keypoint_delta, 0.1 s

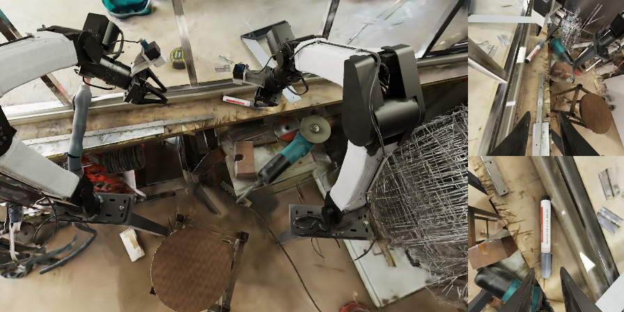R 78 656 449, -36 93 12, 25 -2 97, 39. L -190 574 405, 74 67 -2, 20 -26 -95, 43. Camera 823, 0 93 37, 100 0 0

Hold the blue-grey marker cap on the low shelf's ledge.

R497511499502499505499499497 L500500500499501504501499496
